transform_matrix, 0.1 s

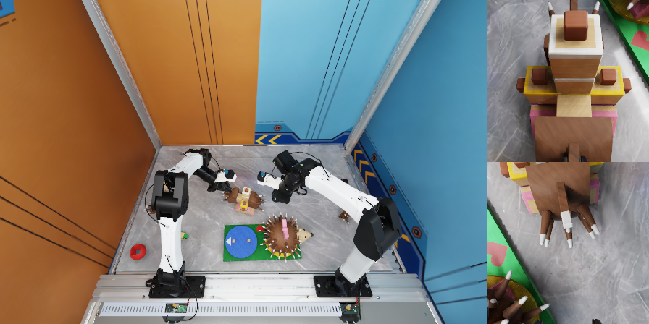R 302 -77 153, 15 26 -95, 90 -44 2, 30. L 372 124 97, -20 -73 -65, -96 27 -1, 7. Camera -124 56 884, 65 0 -76, 0 -100 -1
right matrix: 0.411 0.900 0.146 0.302 0.861 -0.435 0.263 -0.077 0.300 0.018 -0.954 0.153; gripper: 0.030
left matrix: -0.185 -0.962 -0.202 0.372 -0.624 0.274 -0.732 0.124 0.759 -0.010 -0.651 0.097; gripper: 0.007

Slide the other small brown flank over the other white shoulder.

right matrix: 0.409 0.901 0.146 0.302 0.862 -0.434 0.263 -0.077 0.300 0.018 -0.954 0.153
left matrix: -0.192 -0.960 -0.203 0.370 -0.621 0.279 -0.732 0.116 0.760 -0.015 -0.650 0.093; gripper: 0.000
